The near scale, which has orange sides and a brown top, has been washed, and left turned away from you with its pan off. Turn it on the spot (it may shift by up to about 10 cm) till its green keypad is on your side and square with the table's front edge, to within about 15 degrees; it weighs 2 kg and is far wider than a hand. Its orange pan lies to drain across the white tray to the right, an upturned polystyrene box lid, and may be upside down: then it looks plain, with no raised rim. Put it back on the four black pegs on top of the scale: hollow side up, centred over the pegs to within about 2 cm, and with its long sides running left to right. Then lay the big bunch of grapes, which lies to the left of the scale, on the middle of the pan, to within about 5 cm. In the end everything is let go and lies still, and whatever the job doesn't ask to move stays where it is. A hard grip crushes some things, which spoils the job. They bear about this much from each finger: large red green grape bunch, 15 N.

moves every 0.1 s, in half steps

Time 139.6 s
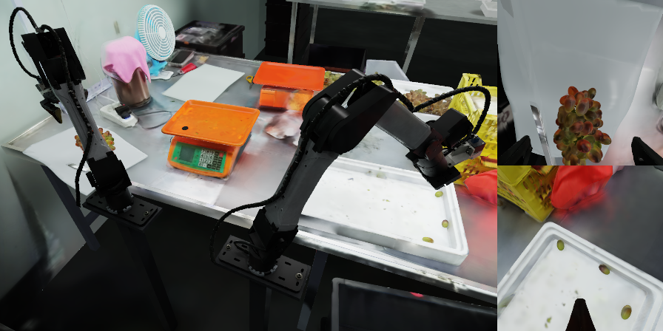C541 R630645400563574523525509404000 L346647482491599505543499590093

L503504497
L503502499
hold
hold
hold
L505528498498498495500
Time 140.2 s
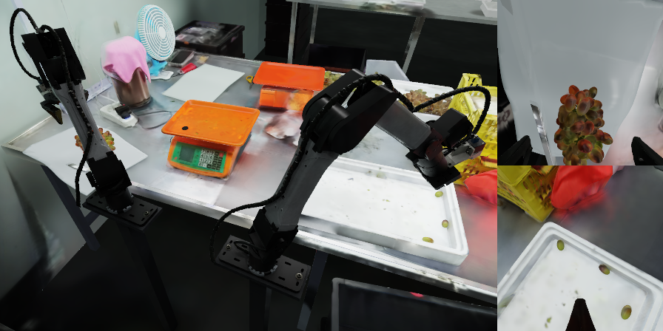C541 R630645400563574523525509404000 L347648482492600505544499590093

L511556493495498490500
L513562494494498487500
L514578496495498484500
L513580500497498484500
L513578500499498485500
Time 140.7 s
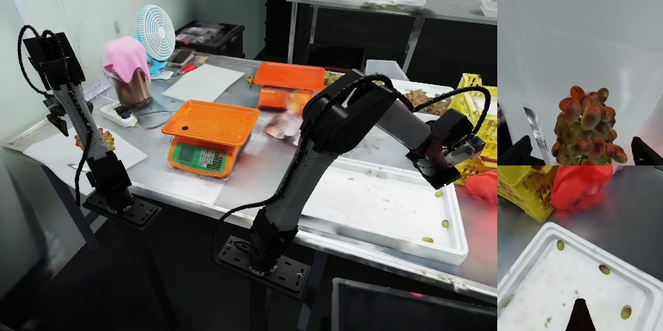C541 R630645400563574523525509404000 L349661479499600497543503590093

L520580496500498483500
L522574497500498483500
L519554500502498488500
L523538501503498491500
L530526498504498493500
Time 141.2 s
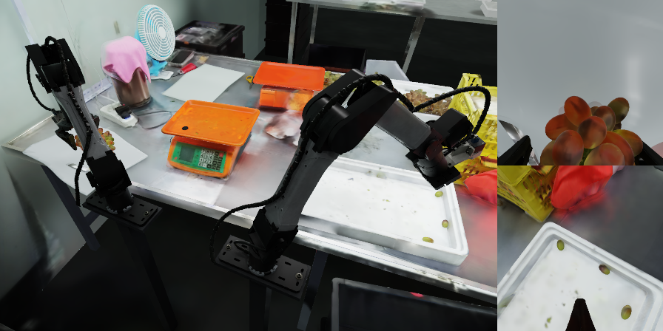C541 R630645400563574523525509404000 L353673476507600495543502590093

L535516495504498495500
L537506491
L530490491
L523480495
L523480495
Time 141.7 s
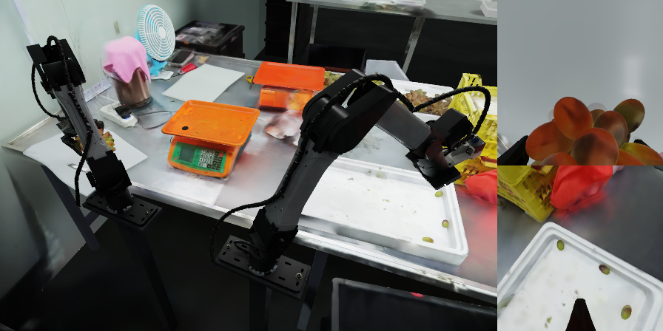C541 R630645400563574523525509404000 L357677474509600496541500591093

L525482494
L529482491
L532482488
L534484488
L529484491
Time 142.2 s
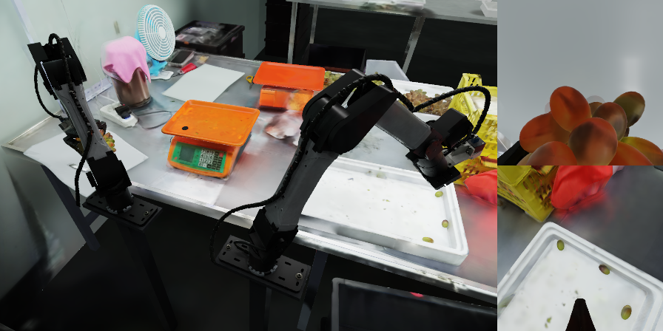C541 R630645400563574523525509404000 L359677473508600497541499591093

L521484494
L516484495
L516484497
L516482497
L516482497
L514484496
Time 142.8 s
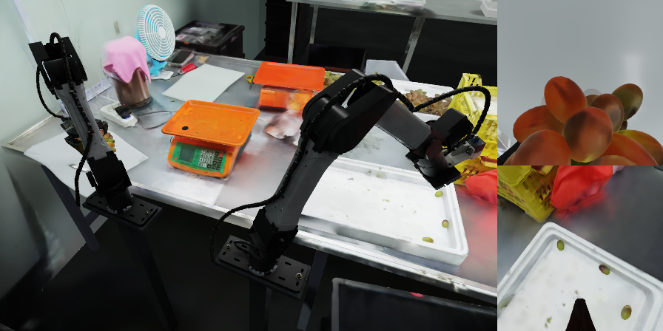C541 R630645400563574523525509404000 L361676473508600497542500591093

L510486495
L505490498
L503494497
L501496498
hold
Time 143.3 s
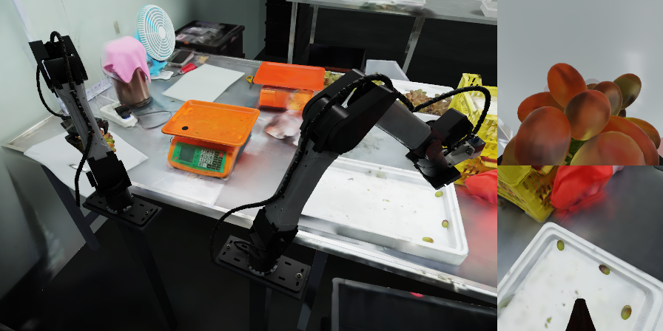C541 R630645400563574523525509404000 L362675473509600496542500591093

hold
hold
hold
L497500501502500501495
L499500502502500501495
hold
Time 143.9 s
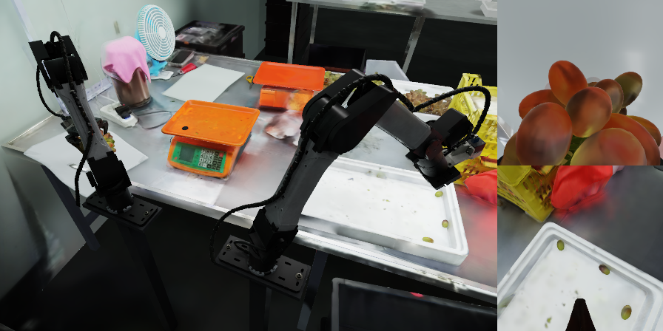C541 R630645400563574523525509404000 L362675473509600496542500591091

hold
hold
hold
L499502502502500501495
L499500502502500501495
L497500501500500500495
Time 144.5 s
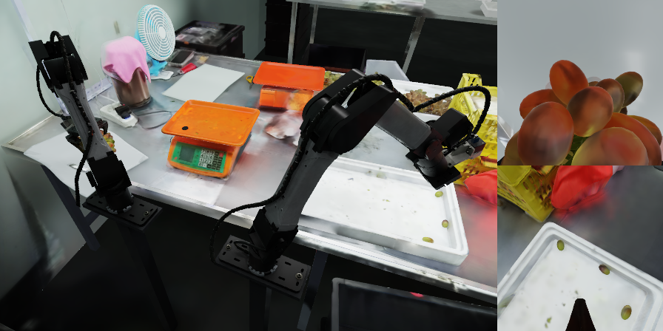C541 R630645400563574523525509404000 L362675472509600496542500591088

L499502504
hold
hold
L497500503500500500495
L497500503500500500507
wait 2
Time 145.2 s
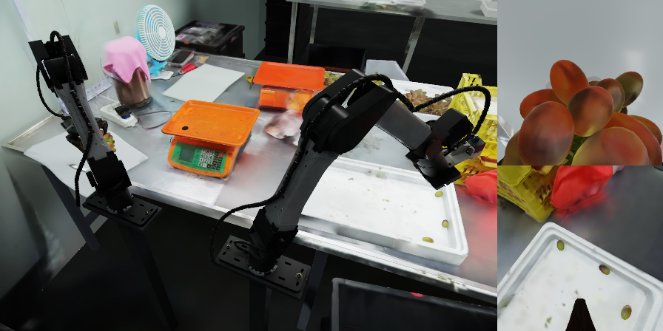C541 R630645400563574523525509404000 L362675472509600496542500591086

hold
hold
L497502503
L499502504
L499502504
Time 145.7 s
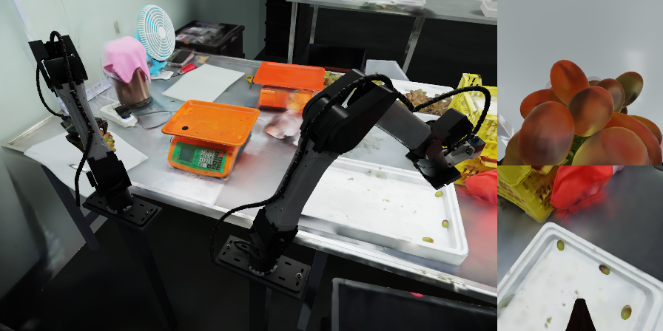C541 R630645400563574523525509404000 L362674472509600496542500591086

L499502502
L497486501
L497472501
L499454502
L500438500
L503420499
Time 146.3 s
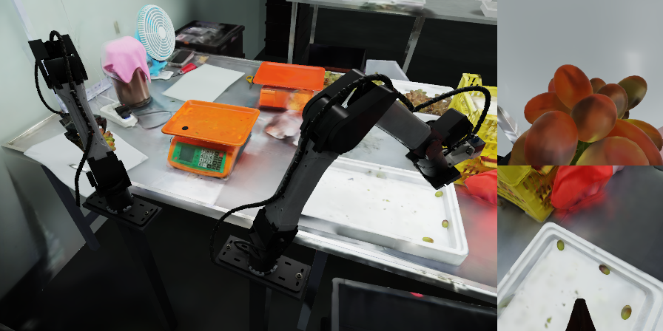C541 R630645400563574523525509404000 L361672473509599495542501591086

L503404497
L504388495
L504378495
L506388489501500503507
L510408482
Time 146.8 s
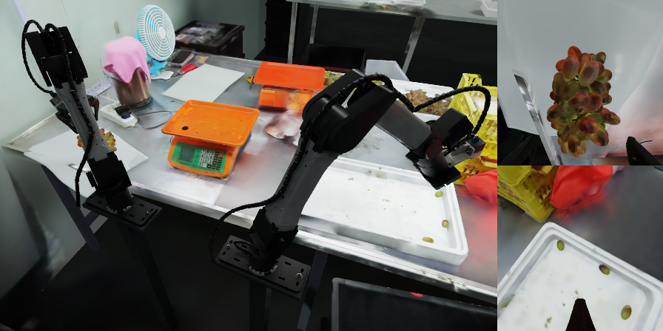C541 R630645400563574523525509404000 L360652476507600499542498591083

L500500500500500500500
L500500500500500500507
L500510500
L501504498
L501504498500500500507
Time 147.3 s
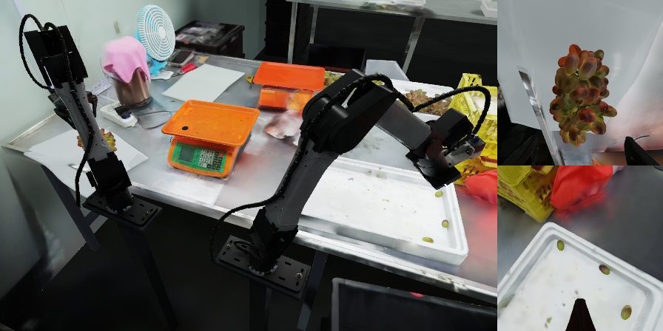C541 R630645400563574523525509404000 L360650476507600499542498591079

L501504498
L501506498
L502506501500500500507
L502504501
L501504498
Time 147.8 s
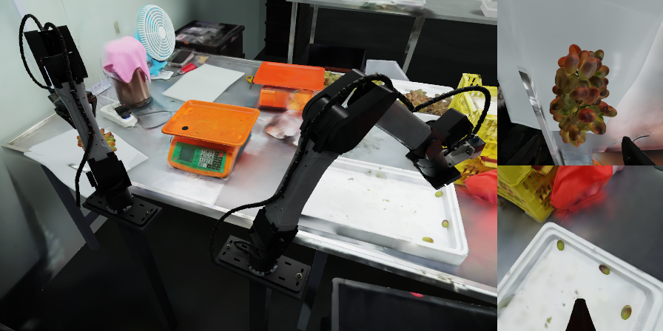C541 R630645400563574523525509404000 L360650476507600499542498591075

L501504498500500500507
L501504498
L503504499
L500504500500500500507
hold
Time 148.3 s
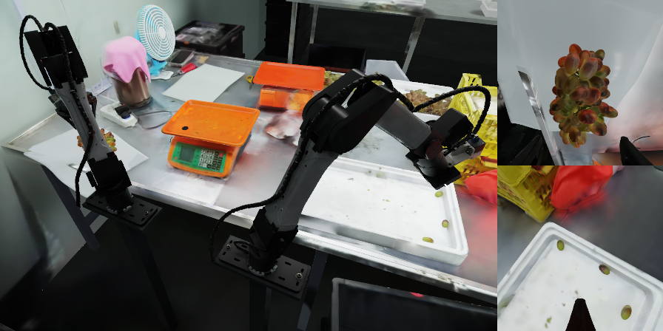C541 R630645400563574523525509404000 L360651476507600499542498591071

hold
L500500500500500500507
hold
hold
L501500498500500500507
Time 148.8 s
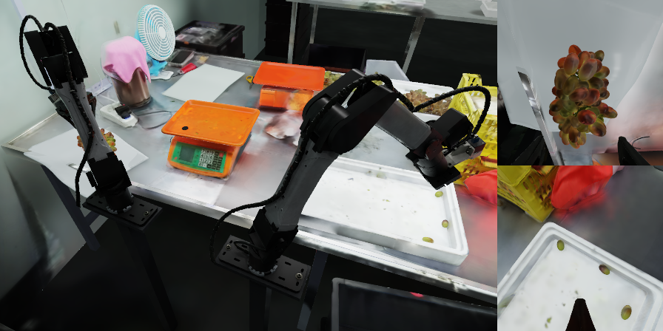C541 R630645400563574523525509404000 L360651476507600499542498591067

hold
hold
L499498502500500500507
hold
hold
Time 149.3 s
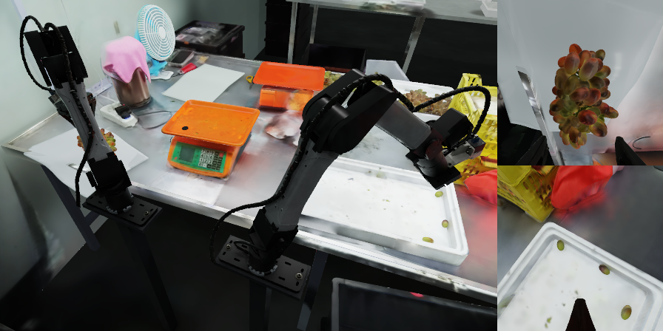C541 R630645400563574523525509404000 L360651475507600498542498591063

L499498502500500500507
hold
hold
L499498502500500500507
hold
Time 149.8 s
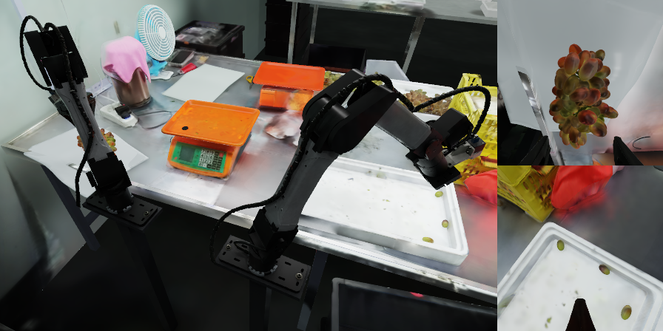C541 R630645400563574523525509404000 L360651476507600499542498591059

hold
hold
hold
hold
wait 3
L477516511499502497535
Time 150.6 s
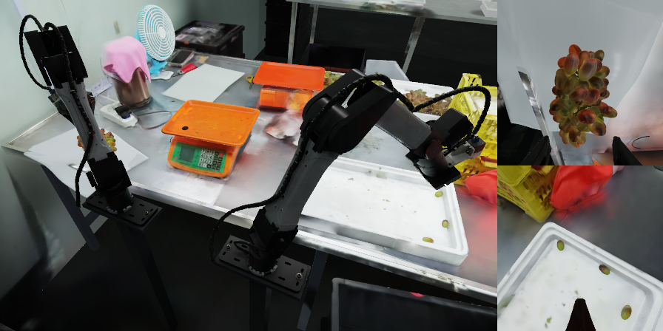C541 R630645400563574523525509404000 L360651476507600499542498591065

L452532522497504497535
L457534521497504497520
L451544513494506494500
L448542510492508493500
L447534518494508494500
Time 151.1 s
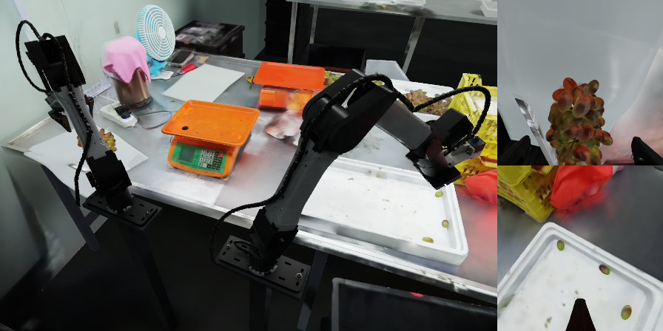C541 R630645400563574523525509404000 L350657483508600498544498590093

L476546502491508489500
L506552483486506480500
L532550473486506478500
L536544474488504479500
L539536473491502482500
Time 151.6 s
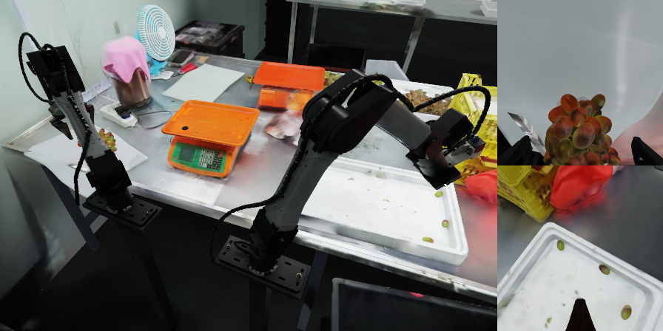C541 R630645400563574523525509404000 L350665482517598492546500589093

L530526481494502487500
L527526482493502489500
L521520488496502492500
L521520488496502492500
L521520488496502492500
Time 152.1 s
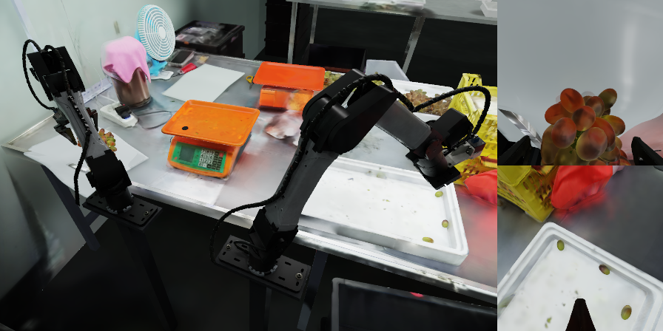C541 R630645400563574523525509404000 L353668479522597488545500589093

L518518489498500493500
L520518492498502493500
L520518490498502493500
L515512494
L512510496
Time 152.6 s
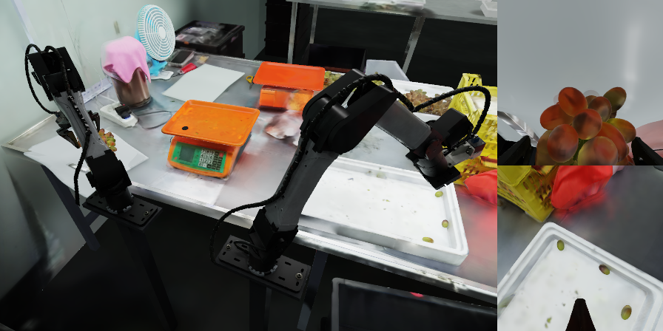C541 R630645400563574523525509404000 L356671477526596487545500589093

L509506499
L509506499
L509506499
L507504498
L504500499
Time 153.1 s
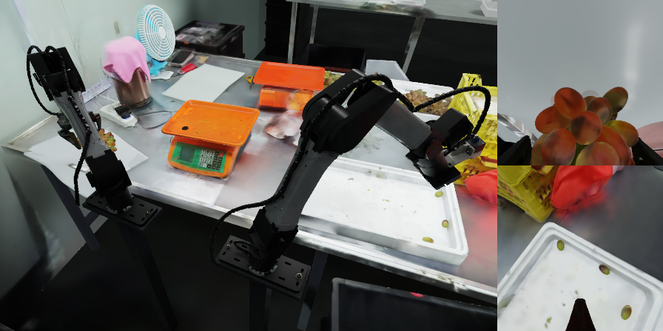C541 R630645400563574523525509404000 L357672477527595486546500589093

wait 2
L499496502
L499496502
L499496502
L499496502
L499496502
L498496499
hold
L513484494497500497500
L525472488496498492500
L536478483494498487500
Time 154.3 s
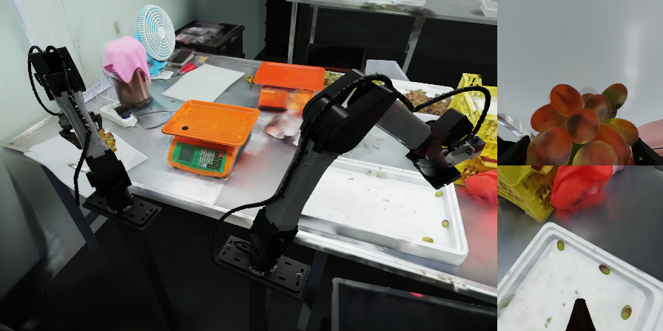C541 R630645400563574523525509404000 L358672477527595486546500589093

L541486478493498485500
L532494481491498489500
L527504482491498489500
L522510484491498489500
L518510485492498491500
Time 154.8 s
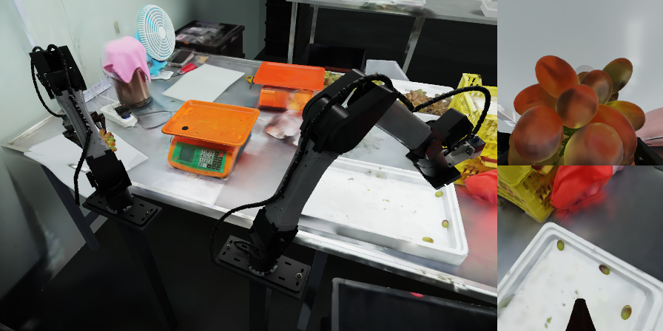C541 R630645400563574523525509404000 L362671475533593484546499589093

L518514485491500490500
L518520483491500489500
L518522483489498488500
L521528482489500488500
L524532481488500485500
L524538479487500483500
L524536479486498485500
L524534481488498485500
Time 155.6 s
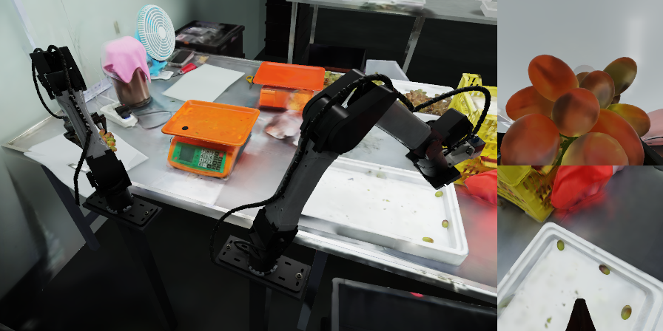C541 R630645400563574523525509404000 L363672475534593484546498589093

L522530480488498485500
L522530480488498485500
L521530482488498485500
L521528482488498485500
L519526481489498488500
L517520482491500490500
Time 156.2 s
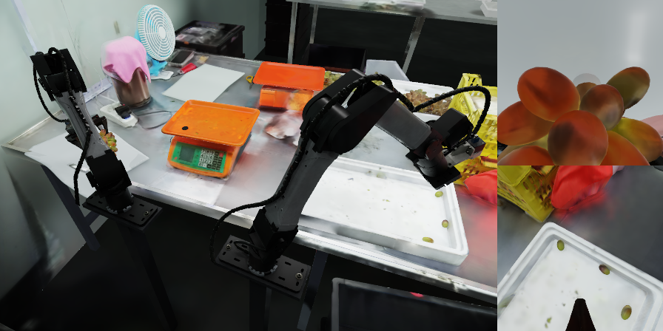C541 R630645400563574523525509404000 L365674474538591483545498589094

L513514486492500493500
L508506490494502498500
L503502492
L500498494
L497496497
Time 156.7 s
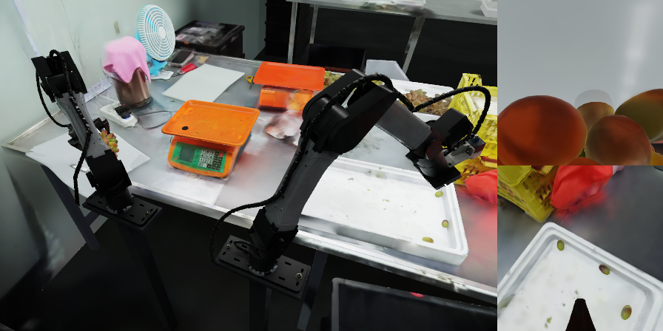C541 R630645400563574523525509404000 L367676473542589480545499589094

L494494498
L494494500
L496494501
L494494500
L494494500
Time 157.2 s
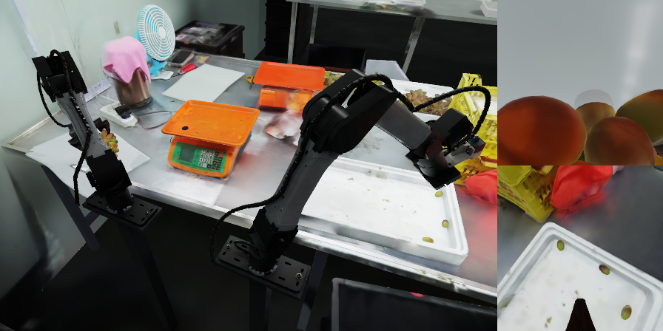C541 R630645400563574523525509404000 L367676472541589480545500589094

L494494500
L494494500
L496494501
L495494502
L496494501
L496494501
L496494501
L496494501502500501495
L496494501502500501495
L495494502502500501495
L497496503
L497496503
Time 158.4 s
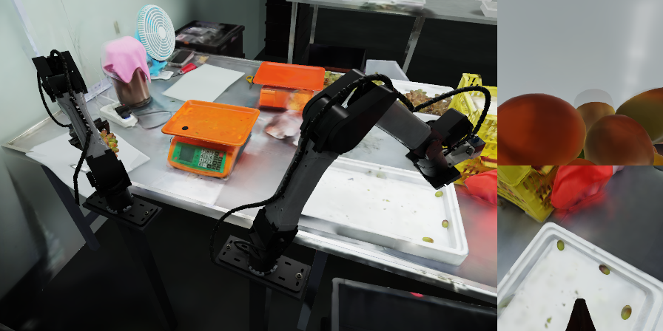C541 R630645400563574523525509404000 L367676472541589479546499589090

L497496503
L499496504501500503495
L499496504501500503507
L499496504
L497496503
L497496503
L497496503
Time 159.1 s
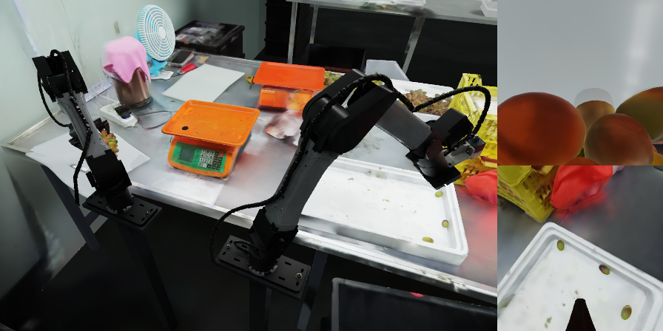C541 R630645400563574523525509404000 L367676472541589479546500589089

L499496504
L499496504
L499498504
L499498504
L499498504
L501498504
L501498504
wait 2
L496500507
L490502509
L487504513
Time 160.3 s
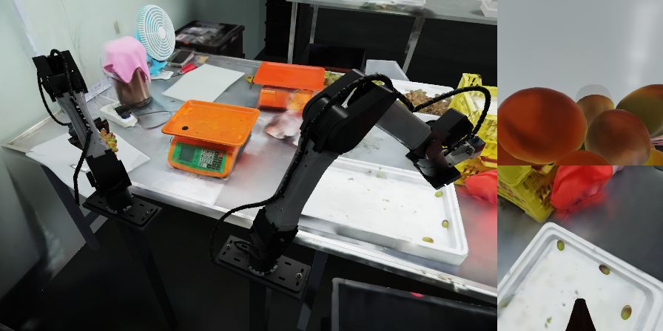C541 R630645400563574523525509404000 L365675473538590479547500588089

L487506514
L496500507
L506496496496498492500
L515492486494498492500
L519484481492496491500
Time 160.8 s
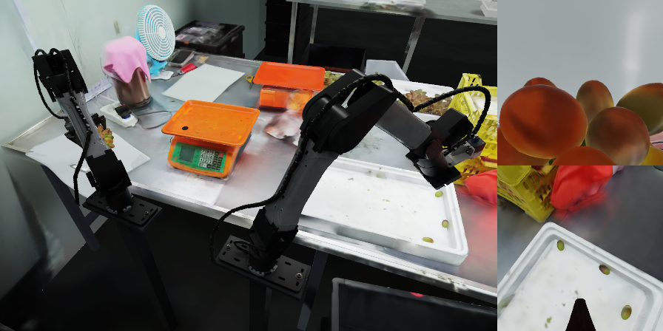C541 R630645400563574523525509404000 L362674476533593482548499588089

L522476480494496492500
L524466479496496494500
L526456479
L525450483501498498500
L521462488
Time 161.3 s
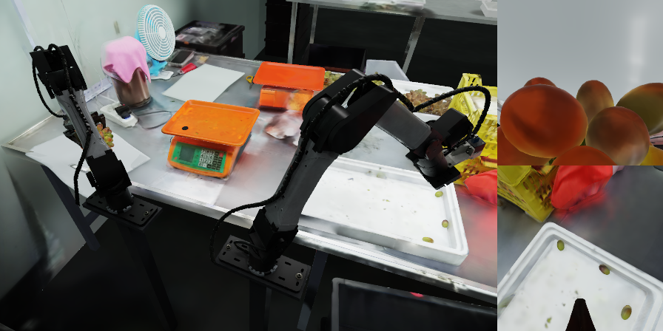C541 R630645400563574523525509404000 L364669473533593482547501588089

L518476489500498494500
L515488494498498493500
L515494494498498493500
L516494495498498493500
L515494494498498493500
L514494496498498493500
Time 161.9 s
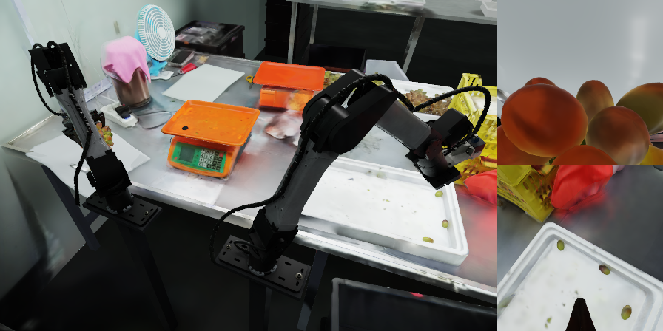C541 R630645400563574523525509404000 L364668473532593482547501588089

L511494498498498493500
L511494498498498493500
L509494499500498494500
L506496500
hold
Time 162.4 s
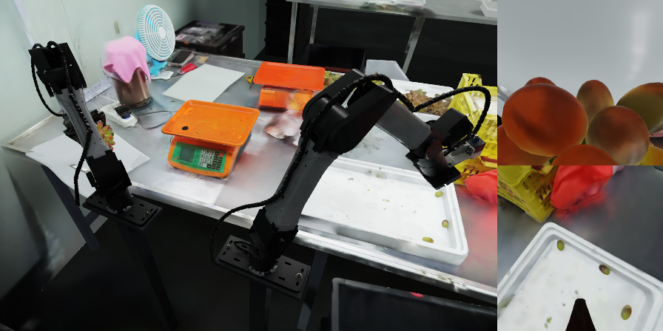C541 R630645400563574523525509404000 L365667472535592482546500589089

hold
hold
hold
L513478500501496504500
L530456500502492507500
L545434498505488510500
